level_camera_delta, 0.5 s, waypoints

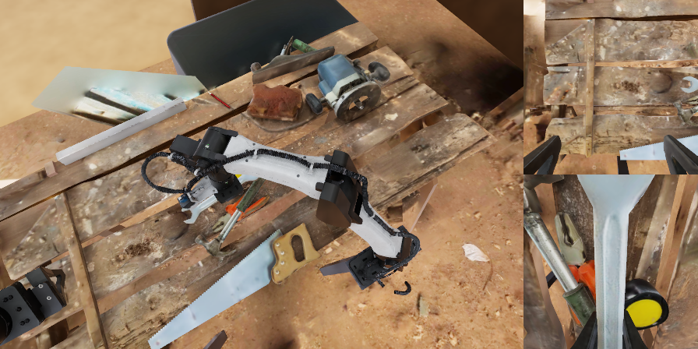R -100 692 238, -4 100 -1, -53 -1 85, 20. L -373 464 -9, -24 86 44, 87 0 49, 94. Camera 784, 0 92 38, 100 0 0

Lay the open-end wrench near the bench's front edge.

R636495529495605513480
